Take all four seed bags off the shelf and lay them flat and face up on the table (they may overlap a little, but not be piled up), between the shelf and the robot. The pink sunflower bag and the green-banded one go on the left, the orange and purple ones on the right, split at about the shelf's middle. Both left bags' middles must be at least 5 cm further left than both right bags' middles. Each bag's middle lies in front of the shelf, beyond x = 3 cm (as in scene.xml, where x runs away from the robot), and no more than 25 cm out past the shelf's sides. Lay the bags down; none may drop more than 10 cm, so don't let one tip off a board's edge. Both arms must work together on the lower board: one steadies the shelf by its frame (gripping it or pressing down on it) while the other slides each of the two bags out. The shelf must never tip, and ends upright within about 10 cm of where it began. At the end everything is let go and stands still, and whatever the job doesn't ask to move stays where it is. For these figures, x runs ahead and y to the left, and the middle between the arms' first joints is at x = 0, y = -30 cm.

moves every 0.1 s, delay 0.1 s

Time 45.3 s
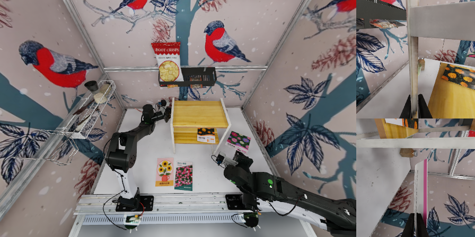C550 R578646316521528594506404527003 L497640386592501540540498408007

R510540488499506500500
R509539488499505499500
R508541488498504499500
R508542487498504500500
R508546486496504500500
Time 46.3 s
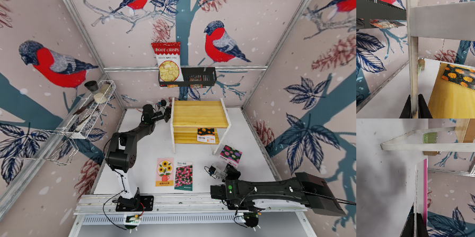C550 R575675309525535590509406534003 L497640386592501540540498408007

R510529495498503501500
R511522497499502499514
R511515498499501498513
R510510497494500498529
R511509496490500498521
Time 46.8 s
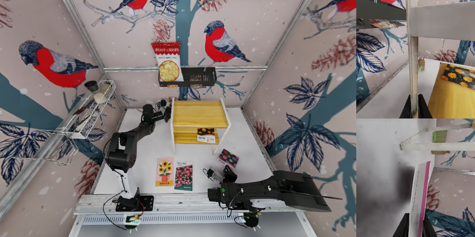C550 R574684308526537589514407535020 L497640386592501540540498408007

R512510495482500498527
R514513493477499497516
R513515490474498496521
R511517486473496495513
R509505482478495492509
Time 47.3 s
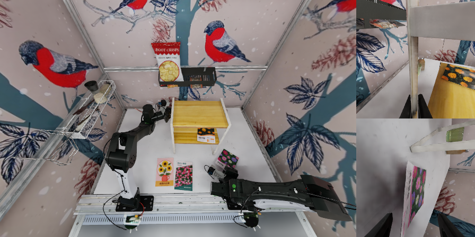C550 R574686307521556580525418551060 L497640386592501540540498408007

R506491479484496492500
R501475486492495491500
R502468494498495490500
R499471507505492488500
R493475516511488487500
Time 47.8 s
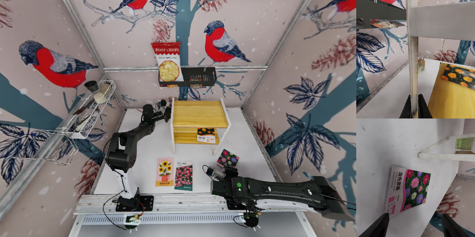C550 R569679304515566574523425562065 L497640386592501540540498408007

R495484516511489487500
R488482520514487489500
R481480524517486491500
R485483521515488492500
R483483523516488493500
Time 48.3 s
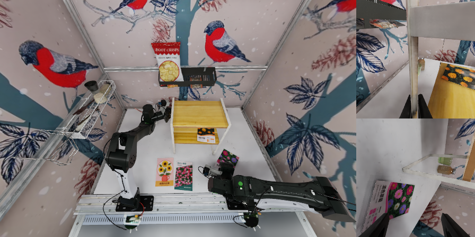C550 R561671309506554584509416554065 L497640386592501540540498408007

R481484524517487492500
R479483526518486493500
R477482524517486494500
R481483518514489496500
R482485515512490497500
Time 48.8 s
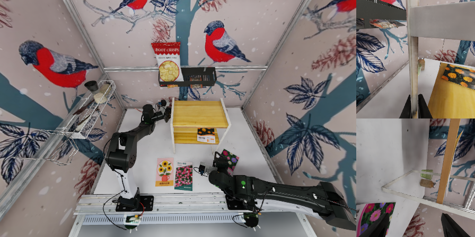C550 R554667317495540591499408540065 L497640386592501540540498408007

R485489513510491498500
R488493511508492498500
R489495509507493498500
R490496507506494498500
R493500505504495498500
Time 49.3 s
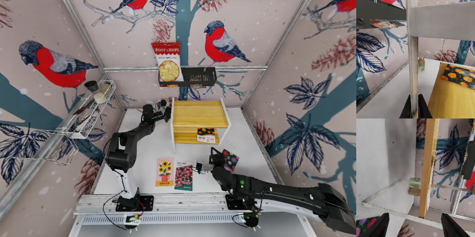C550 R547661322486528595496404527065 L497640386592501540540498408007

R495501505503495498500
R496502505503495498500
R495503506503495498500
R496505504502496498500
R498505503502497498500
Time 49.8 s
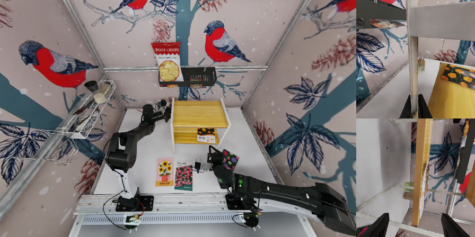C550 R545659324482523596495403523065 L497640386592501540540498408007

R500506501501498498500
R502507501
R503508500500499497500
R503508500500499497500
R503509500499499497500
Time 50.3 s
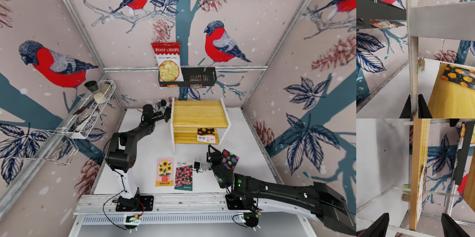C550 R544658324480521596495402521065 L497640386592501540540498408007

R503509500499499497500
R503509500499499497500
R503509500499499497500
R503509500499499497500
R504509500499499497500
R503508500
R502505500
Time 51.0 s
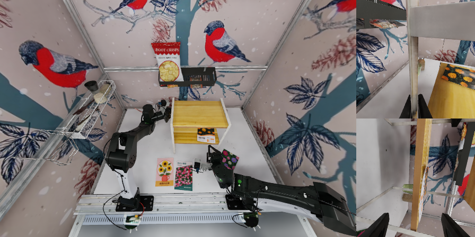C550 R544659324480522595494403522065 L497640386592501540540498408007

R501503500
R501503500
R502503500
R502503500
R502503500
R502502500
R502502500
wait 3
R501501510
R500501520
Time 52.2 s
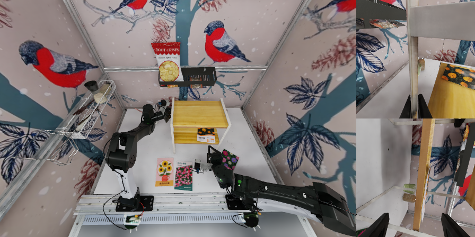C550 R544660324480523595493403522065 L497640386592501540540498408007

R499501533
R494500539
R490496537502496502500
R485494535503495504500
R484494534504494505500
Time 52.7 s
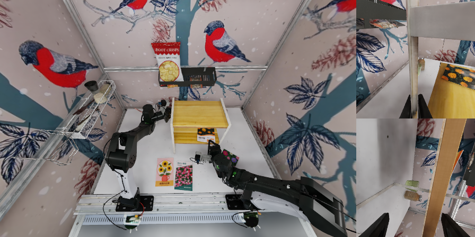C550 R548665337486527595490404526065 L497640386592501540540498408007

R486502526504495505500
R488510516503495504500
R489516505502496502500
R493522500500496500500
R496521490498497498500
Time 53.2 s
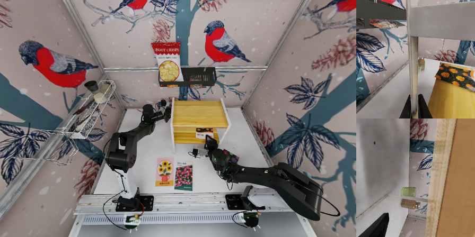C550 R545666346482520596496402519066 L497640386592501540540498408007

R498521482496497497500
R499521473494498495500
R500521467494499494500
R501521465493500494500
R504521467494501494500
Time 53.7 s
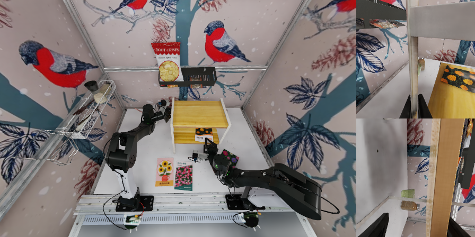C550 R543666341478516596498401516066 L497640386592501540540498408007

R507514476497502495495
R508506483501503495495
R508495490506503496492
R506484493510503497492
R504479496512503498492
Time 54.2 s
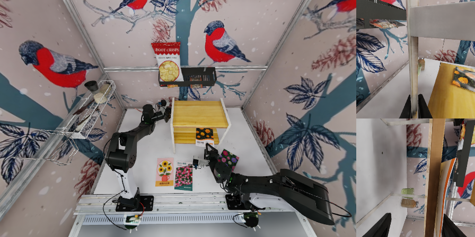C550 R543665332478513597497401513058 L497640386592501540540498408007

R501475498512502500492
R500481499509502501492
R501487498505501501492
R501494498503501501492
R500498498501501500492
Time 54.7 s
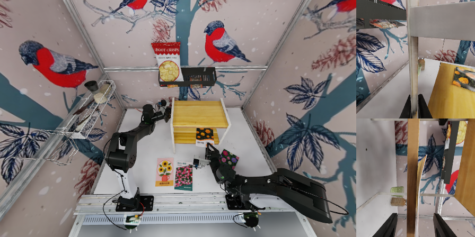C550 R544659331479503598497400502044 L497640386592501540540498408007

R500498498501501501492
R499499498500501500492
R499499499500500500492
R499500499500500500492
R499500499500500500492
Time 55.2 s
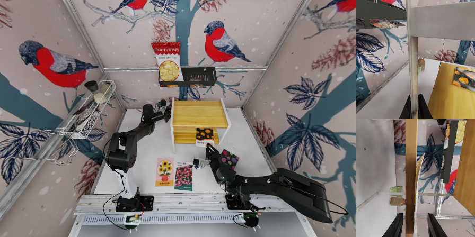C550 R544659331480502598497400502029 L497640386592501540540498408007

R499500499500500500492
R499500499500500500492
R499500499500500500492
R499500499500500500492
R499500499500500500493
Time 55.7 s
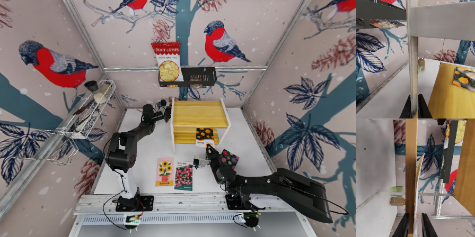C550 R544659331479502598497400502015 L497640386592501540540498408007

R500500499500500500495
R500500500500501500495
R500500500500501500495
hold
hold
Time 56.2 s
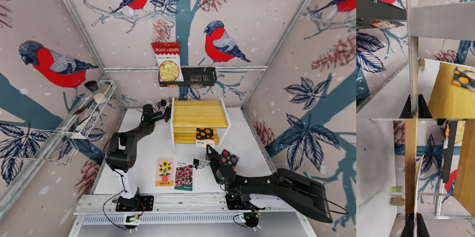C550 R544659331480502598497400501004 L497640386592501540540498408007

hold
R500500500500500500506
R500493500
R500487500
R500487500
R498490501
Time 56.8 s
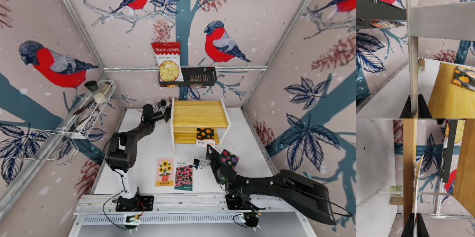C550 R544657330480502598498400501003 L497640386592501540540498408007

R497497502
R498499501
R498497501
R498497501
R498496501
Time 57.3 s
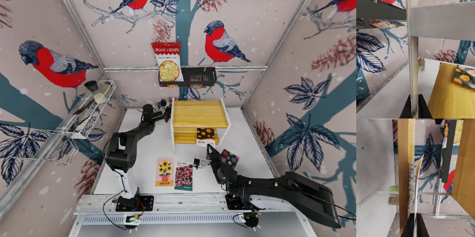C550 R544657330480502598497400502003 L497640386592501540540498408007

R498495501
R498495501
R498495501
R498495501
R498495501
R498495501
R498496501
R498496501
R495493495
R492490489
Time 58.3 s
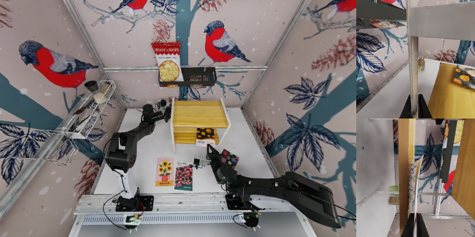C550 R544657330480503598496400502003 L497640386592501540540498408007

R488486477501498501500
R488483469501498501500
R491486470500498500500
R493489469499497499500
R495493467499496498500
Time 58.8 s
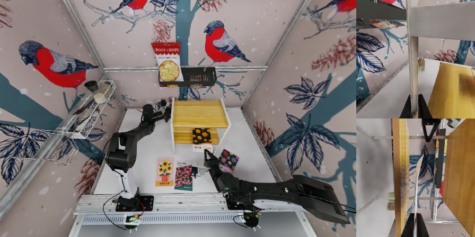C550 R537652320472501596499400500003 L497640386592501540540498408007

R494495462499493498500
R498497474499496498500
R501500474498495497500
R503501470497493497500
R501500466497491498500
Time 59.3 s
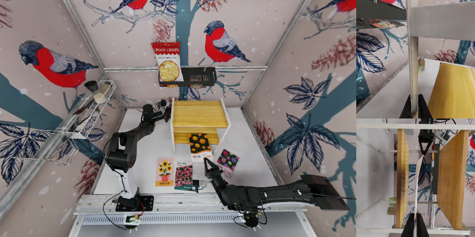C550 R534649305460502592497400501003 L497640386592501540540498408007

R502503466495491497500
R502507466495491495500
R500520472492493494500
R500533480491497493500
R502546491489503492500
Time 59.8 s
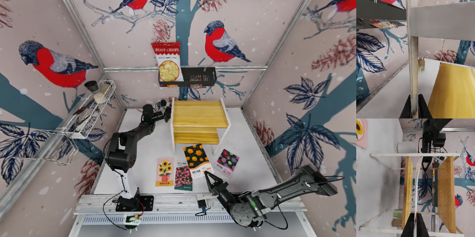C550 R532649289444509583496400507003 L497640386592501540540498408007

R504552495487506492500
R507538500489506495500
R512535503488508497500
R516535503487511499500
R521538504488515497500 L500500500500500500514
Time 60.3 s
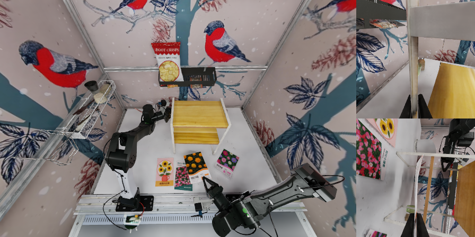C550 R532665287451524584486403519003 L497640386592501540540498408007

R528538506489518496500 L499499500
R534531508491520498500 L500495500504500501519
R536525510493521499500 L500479501512500500510
R530523508496517499500 L496470499516500500520
R524522507498512499500 L491468498518500500515
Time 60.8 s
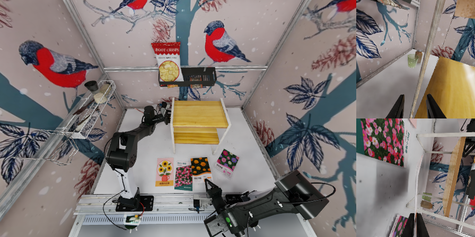C550 R538679288469536588487407533003 L497648385592508539540483410033

R517516506499508499514 L480467492518500500509
R512512504500504499508 L469463487520500500500
R511508504498503498525 L468458485522501499500
R511507503495502496518 L475451486524502499500
R511506501488501493527 L489449490525503500500
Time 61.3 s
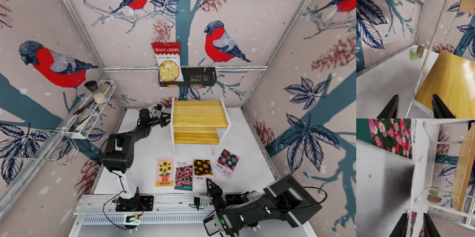C550 R541685289474538589491408537026 L488653382590511542543478413044

R511506500482501491517 L497451492525504500500
R511507499479500488523 L500452495525503501500
R512510496478499485515 L499453496525502501500
R513504491482498485512 L499454497525502501500
R512496486485498488505 L499454497525502501500
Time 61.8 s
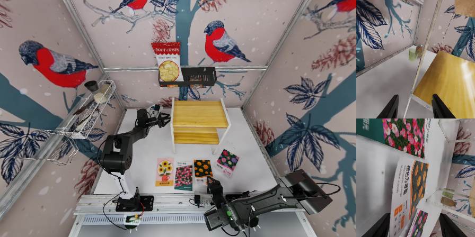C550 R542685288476556580490417555061 L486652381591510541542478412044

R512486488491499490500 L499454497525502501500
R514482493495500491500 L499454497525502501500
R515482498499501492500 L499454497525502501500
R516484501500501493500 L499454497525502501500
R515486501501501494500 L499454497525501501500
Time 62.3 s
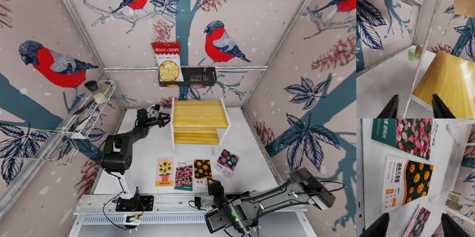C550 R542680284478567571484426565065 L486651381591510540541478412044

R514489502500501494500 L499454497525501501500
R512490502500502495500 L499457498524501501500
R511490502500502496500 L499464499521501501500
R510489502500502496500 L499468500520501501500
R510488502501502496500 L499468500520501501500
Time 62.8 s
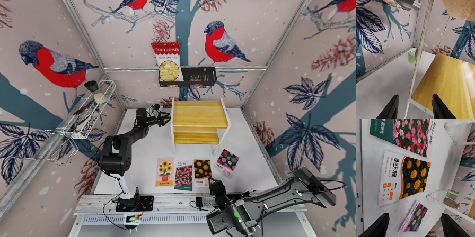C550 R543677283479567571483426565065 L486648380591508540541481411044

R510490502501501496500 L499468500520501501500
R510493502501501496500 L499468500520501501500
R510496503501501496500 L499468500520501501500
R509496503500502497500 L499469500518501501500
R508496502500502497500 L499472501515500500500
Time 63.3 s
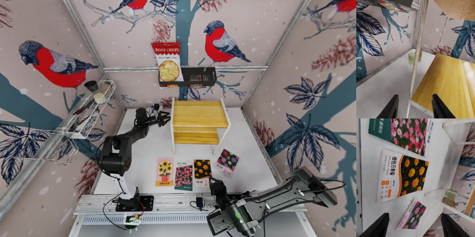C550 R543675283479567571482426565065 L486647380591507540540485410044

R508496502 L499478501511500500500
R508497503500502497500 L500486501508500500500
R509497503500501497500 L500489502507500500500
R509497503500501497500 L500489502506500500500
R509497503501501497500 L500489502506500500500
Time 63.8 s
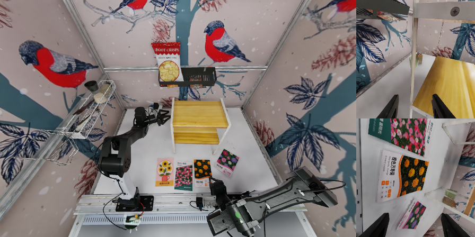C550 R543674283479567571483426565065 L486643380592504540540493409044

R509498503501501497500 L500489502506499499500
R509498503501501496500 L499490502505499499500
R509499503501501496500 L499490502505499499500
R509498503501501496500 L499492502504499500500
R509498503501501496500 L499492502504499500500
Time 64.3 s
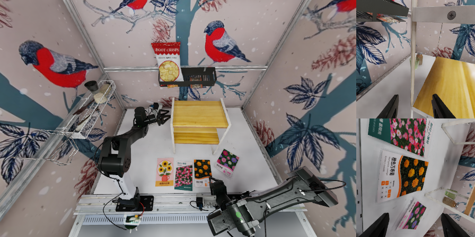C550 R543674283479568571483426565065 L486642380592503539540495408044

R509498503501501496500 L499492502504499499500
R509498503501501496500 L500492502504499499500
R509498503501501496500 L500492502504499499500
R508499502501501497500 L500493502503499500500
R505499502 L499493502503499500500
R503499501 L500493502
L500493502503499499500
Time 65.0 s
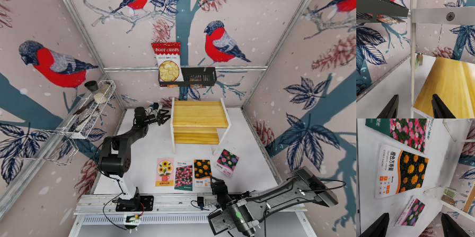C550 R545674284482567572481426565065 L486642380592503540540495408044

L499493502503499499500
L499493502503499499500
L500493502503499500500
L500493502503499500500
L499493502503499499500
L499493502
L499493502503499499500
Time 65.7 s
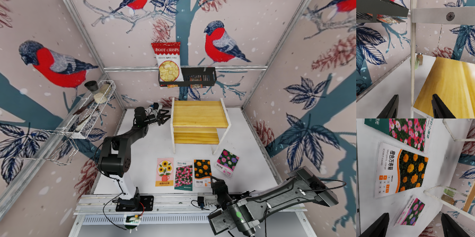C550 R545674284482567572481426565065 L486642380592503540540495408044

L500493502503499500500
L500493502503499500500
L500493502
L499494502
L499493502
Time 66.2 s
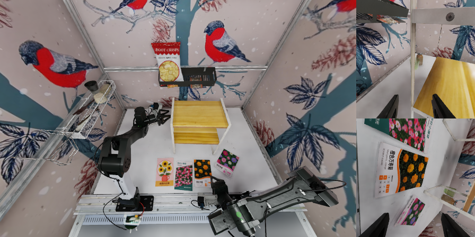C550 R545674284482567572481426565065 L486642380592503540540495408044

L500494502
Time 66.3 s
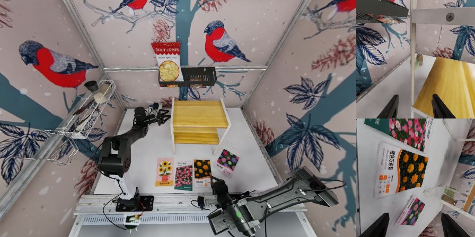C550 R545674284482567572481426565065 L486642380592503540540495408044

done
